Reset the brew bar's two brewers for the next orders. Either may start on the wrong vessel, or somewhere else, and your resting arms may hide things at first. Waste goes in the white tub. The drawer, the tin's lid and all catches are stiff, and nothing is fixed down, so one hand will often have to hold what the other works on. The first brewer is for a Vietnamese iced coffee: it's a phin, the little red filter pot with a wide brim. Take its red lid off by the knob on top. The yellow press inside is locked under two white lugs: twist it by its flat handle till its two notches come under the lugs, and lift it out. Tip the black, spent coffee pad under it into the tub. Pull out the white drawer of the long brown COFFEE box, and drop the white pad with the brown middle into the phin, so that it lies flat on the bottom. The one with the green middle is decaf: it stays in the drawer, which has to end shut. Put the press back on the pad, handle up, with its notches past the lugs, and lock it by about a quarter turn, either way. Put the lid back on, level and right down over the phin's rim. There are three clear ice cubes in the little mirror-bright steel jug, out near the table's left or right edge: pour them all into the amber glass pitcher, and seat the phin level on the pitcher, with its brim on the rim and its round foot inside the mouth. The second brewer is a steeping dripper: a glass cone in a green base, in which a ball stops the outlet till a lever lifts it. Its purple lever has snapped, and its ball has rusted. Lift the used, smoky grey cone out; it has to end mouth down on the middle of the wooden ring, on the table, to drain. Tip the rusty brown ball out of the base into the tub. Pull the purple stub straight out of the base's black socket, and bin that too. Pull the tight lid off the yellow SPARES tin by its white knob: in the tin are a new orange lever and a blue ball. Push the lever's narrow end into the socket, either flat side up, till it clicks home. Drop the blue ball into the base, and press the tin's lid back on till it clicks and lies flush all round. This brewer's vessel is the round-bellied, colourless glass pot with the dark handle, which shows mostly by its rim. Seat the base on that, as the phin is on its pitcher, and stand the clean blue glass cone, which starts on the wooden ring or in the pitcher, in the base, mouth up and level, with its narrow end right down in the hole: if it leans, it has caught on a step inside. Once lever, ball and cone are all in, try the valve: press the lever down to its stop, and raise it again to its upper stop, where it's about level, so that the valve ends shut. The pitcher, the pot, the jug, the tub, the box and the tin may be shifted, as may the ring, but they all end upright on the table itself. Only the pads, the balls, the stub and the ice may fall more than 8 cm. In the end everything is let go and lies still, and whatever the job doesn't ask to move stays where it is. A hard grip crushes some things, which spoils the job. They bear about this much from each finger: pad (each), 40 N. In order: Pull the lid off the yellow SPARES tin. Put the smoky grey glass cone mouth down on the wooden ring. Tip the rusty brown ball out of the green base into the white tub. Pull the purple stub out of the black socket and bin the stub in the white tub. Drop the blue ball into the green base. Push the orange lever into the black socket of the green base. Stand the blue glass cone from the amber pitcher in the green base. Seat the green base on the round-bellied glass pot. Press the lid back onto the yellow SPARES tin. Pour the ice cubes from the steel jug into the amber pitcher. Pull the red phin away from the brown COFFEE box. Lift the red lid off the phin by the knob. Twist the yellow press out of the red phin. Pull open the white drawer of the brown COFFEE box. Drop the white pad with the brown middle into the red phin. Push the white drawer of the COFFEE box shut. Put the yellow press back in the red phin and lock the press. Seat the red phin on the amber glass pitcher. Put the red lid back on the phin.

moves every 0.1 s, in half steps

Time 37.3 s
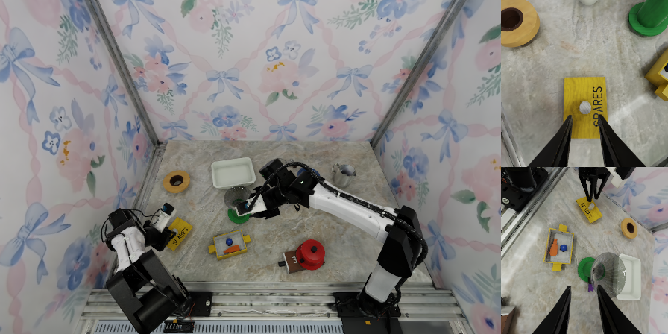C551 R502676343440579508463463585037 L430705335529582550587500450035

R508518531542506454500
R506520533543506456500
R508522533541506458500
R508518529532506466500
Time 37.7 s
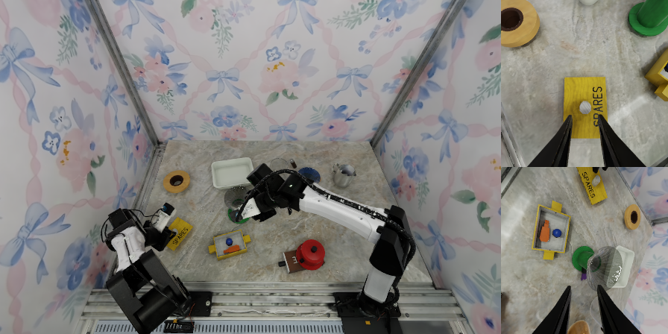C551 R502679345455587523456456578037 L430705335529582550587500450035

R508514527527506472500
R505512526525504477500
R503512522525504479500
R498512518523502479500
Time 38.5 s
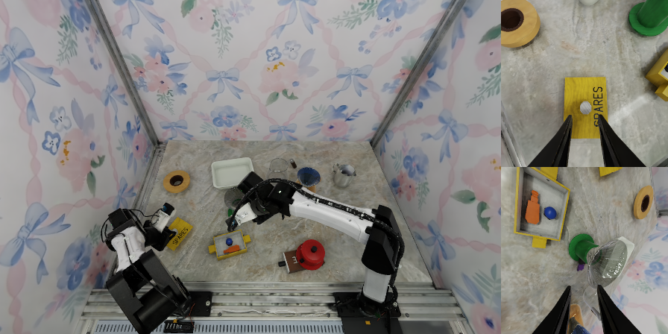C551 R503683348470588536449453572037 L430705336529581550587500450035

R495496509508502497500
R495496507508502497500
R493496507506502497500
R493496507
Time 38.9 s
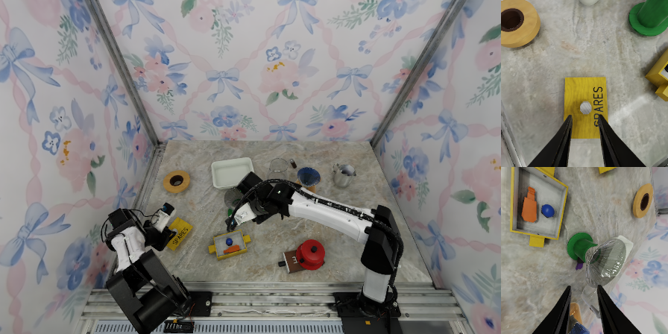C551 R502683349470588538449452571037 L430705336529581550587500450035

R497498504
hold
hold
hold
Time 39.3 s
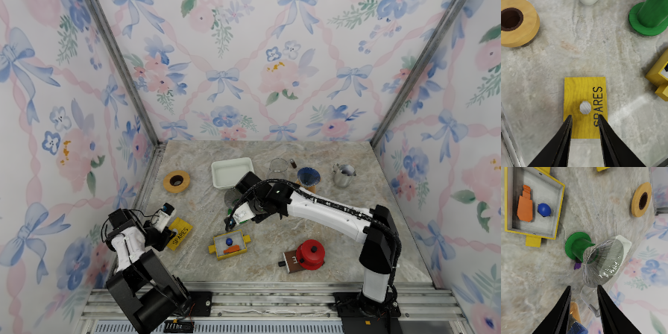C551 R502682350471587540449451571037 L430705335529581550587500450035

hold
hold
R495514507500500500495
R490526513500500502495
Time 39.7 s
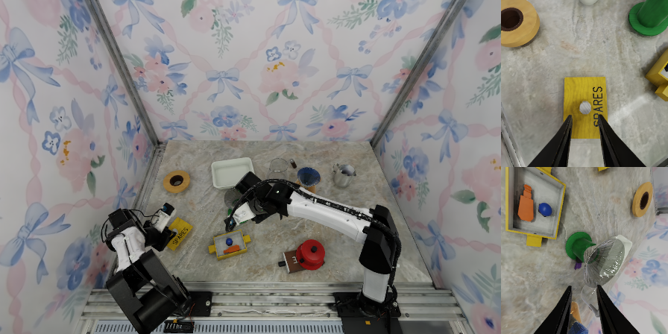C551 R502683350472587539449452571034 L430705335529581550587500450035

R486530516
R486532520
R488532520
R490530519
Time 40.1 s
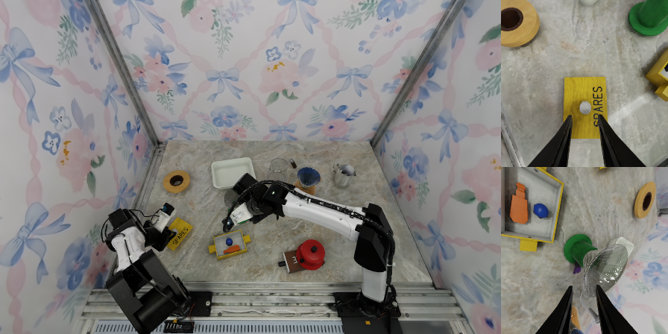C551 R500686351471587539448451570033 L430705335529581550587500450035

R492528515
R496528515
R498528514
R498528514
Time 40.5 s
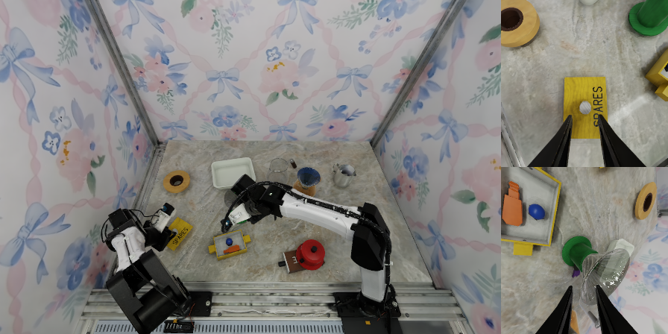C551 R498689352471587540448451570033 L430705335529581550587500450035

R498530516
R500526514
R502520512
R503516510
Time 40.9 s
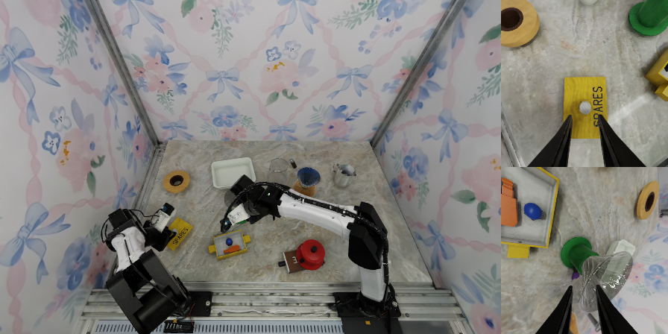C551 R498690353471587540448451570033 L430705335529582550587500450035

R505514507
R505514507
R505514507
R505512507
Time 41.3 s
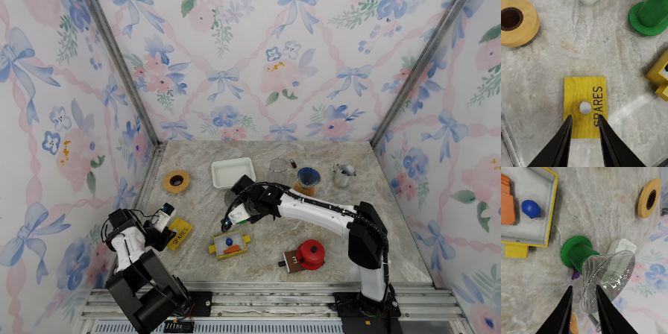C551 R499691354471587540449451570033 L430705335529582550587500450035

R501508504
R498504500500500500468
R497502496500498500468
R497502496500498500487
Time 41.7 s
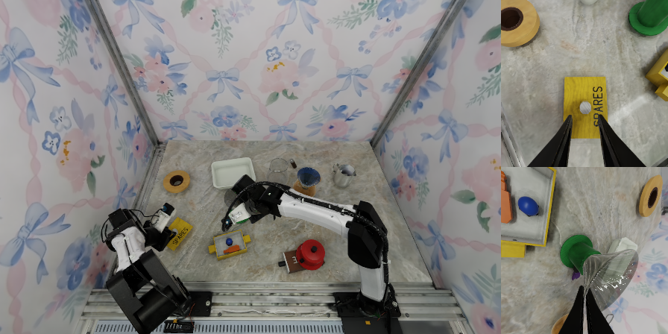C551 R499692354471587540449451570004 L430705335529582550587500450035

hold
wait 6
R502478500
R502456500
R502434498
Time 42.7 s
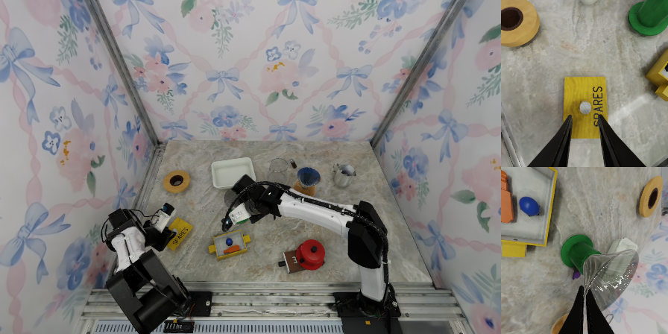C551 R499691354471587540448451570004 L430705335529582550587500450035

R502416498
R500408500
R504410501
R506434499
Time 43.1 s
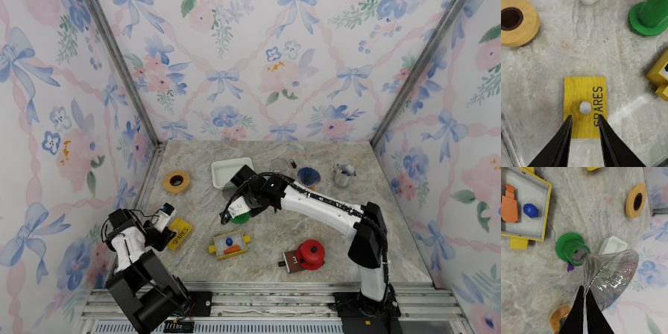C551 R498680354470587540449450570004 L430705335529582550587500450035

R506460499
R512478500493510511497
R513474506489518526497
R511466509487524542497
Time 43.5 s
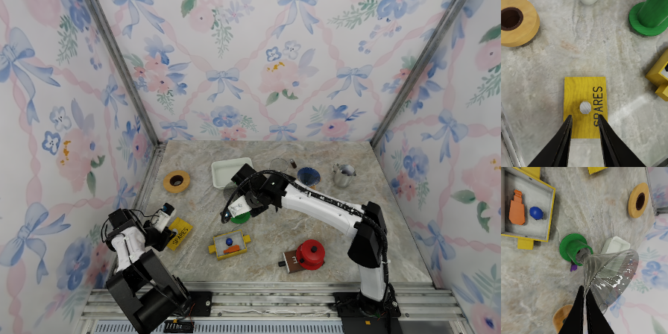C551 R500682353471589535451454574004 L430705335529582550587500450035

R512446515491530552497
R502416518494532563497
R494410519494532565497
R490414519493530568497
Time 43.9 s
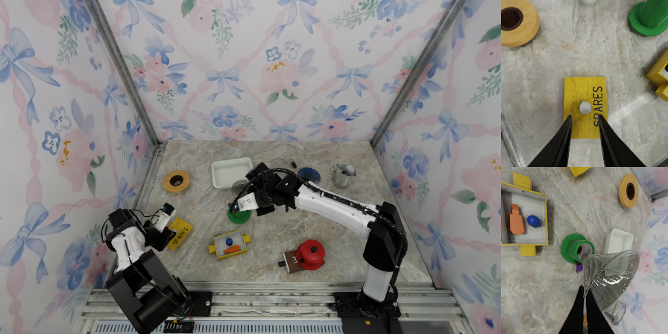C551 R504682355459585533472454584004 L430705335529582550587500450035

R490416519491528568497
R490416519492524566497 L521478509505502489500
R486412518494522563497 L543458519509502479500
R484410518498518559497 L555442523513504472500
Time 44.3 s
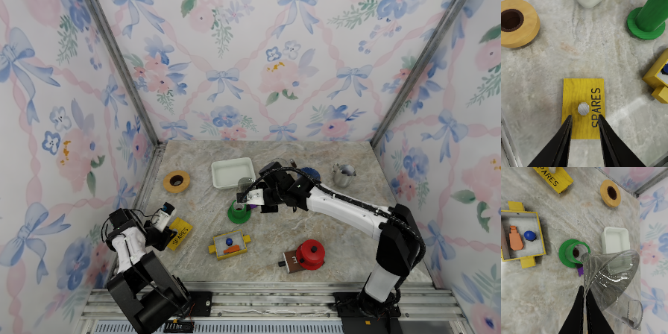C551 R506681356447578532493458590004 L432704336531580551587498451035

R484408516498516559497 L569428531518506465505
R486408516498516559497 L573420537521506461505
R488410516499514555497 L569424535521504461500
R488406518499512557497 L573422535521504459500
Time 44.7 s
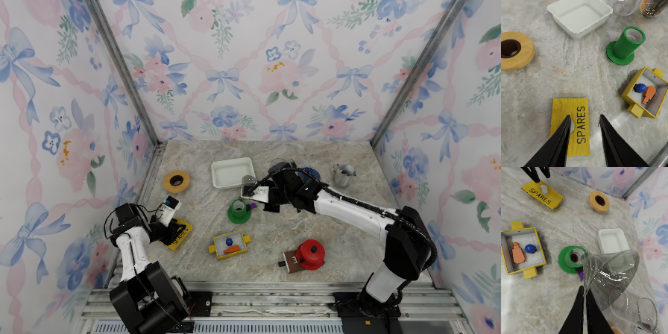C551 R507680357437571532508465593004 L442696339543571556585489449040

R490404517498512559497 L574420539521504457500
R492404517499510557497 L567424538521504461500
R492402517497508557497 L568422542523504459500
R490398515498508559497 L570420541525504458500
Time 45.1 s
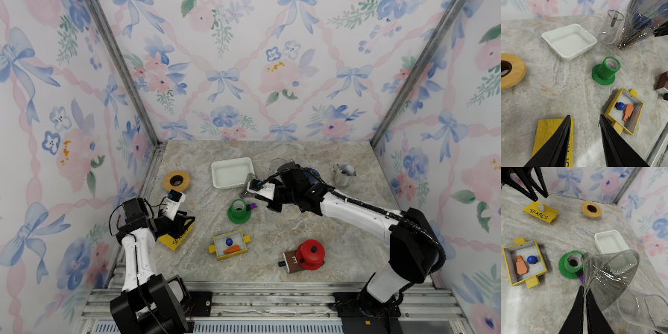C551 R509679359428562532520475595004 L451687344554558560582479447040

R490400513499506557497 L565428536523506461500
R494398513499504557497 L567430536523506459506
R494394513500504559497 L567428538523506457506
R496394513501502556497 L563432534521506463500
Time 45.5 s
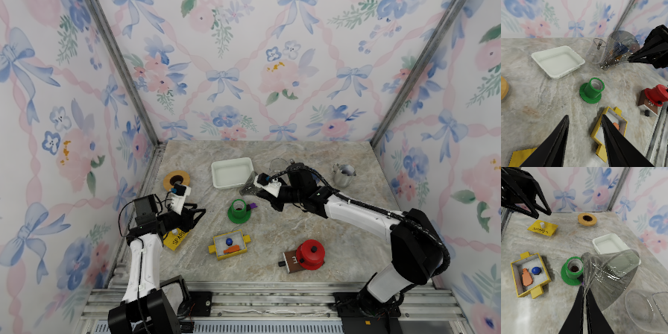C551 R511678360420551531529487595004 L461680348564543563576469444045

R498392512501500556497 L563426536525506462500
R498390512500498559497 L566418540527504460500
R499392510503496554497 L559426537526506464500
R501392510501494556497 L559416539528504464500
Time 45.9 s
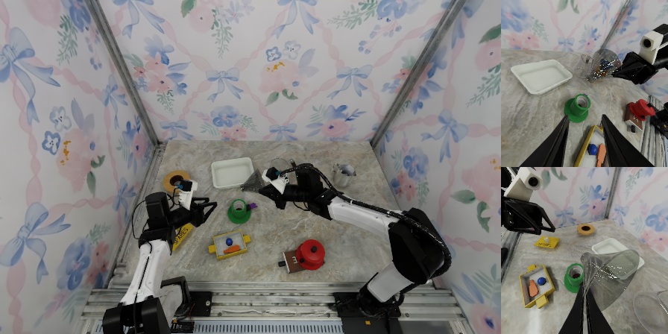C551 R512675362413539530533501594004 L471674352572527564569459440045

R503392508502492558497 L560410543531502462500
R503398506503492552497 L553422537528502468500
R505402507501488552497 L554422539530498466505
R507406509499486551497 L552414542534496463505
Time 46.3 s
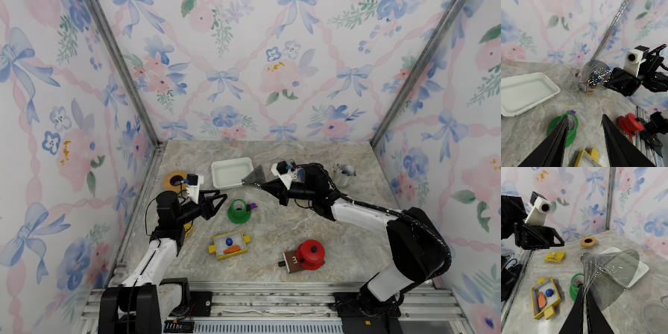C551 R514669364406522527531514594004 L481668356577511562559452435048

R507418507498486545497 L547420534534496467500
R509428507497484541497 L540422531534494467500
R508430501499482536497 L534418528534492469500
R508432501500482532497 L533424524533494472500
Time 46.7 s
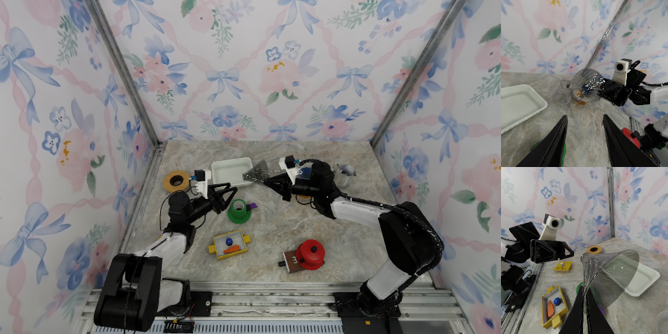C551 R516665366403509521523526594004 L490664360578497562552448432049

R510436501502484528497 L527432519529494474500
R508440499505486526497 L518434516529494478500
R508442501505486524497 L509440511526494484500
R510442503505486522497 L501446508525494489500
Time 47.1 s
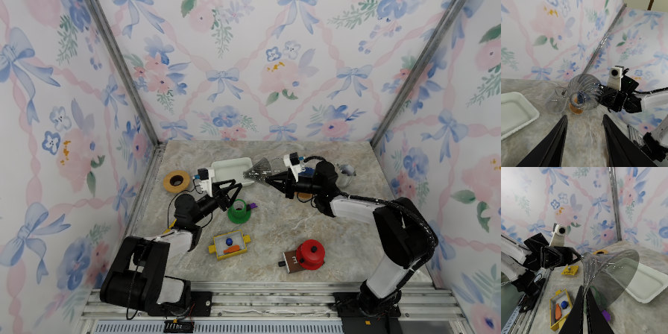C551 R517663366401501515515532594004 L493661362577488563548447430049

R513444506503486520497 L499450506521496493500
R513440508505486522497 L501458504519496493500
R511436509505486522497 L501462506518496496500
R509434509509488519497 L501464506516496496500
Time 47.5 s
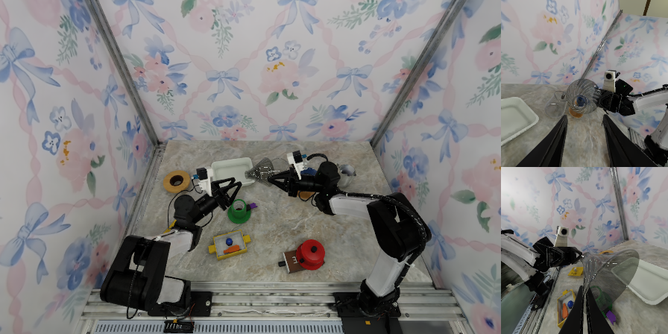C551 R519662367400496509506539592004 L493659362576484563548448429049

R505436505512492517497 L501468504514498496500
R503440504514496512497 L501474504512498498500
R501448506515498510497 L500484502508500499500
R501452508513500508497 L502494500
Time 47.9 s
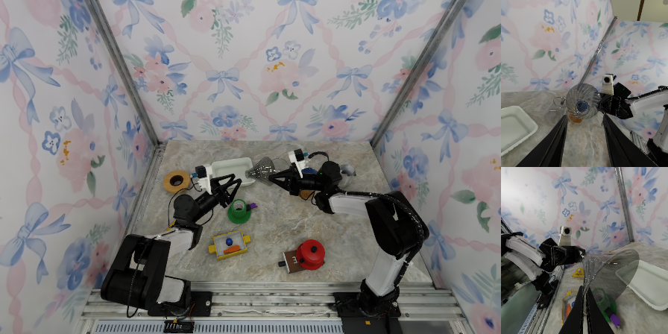C551 R520660366400493505501539592004 L493655363575480563548452427049

R501454510513502508497
R501462510511502507497
R503478506506502503497
R501490504
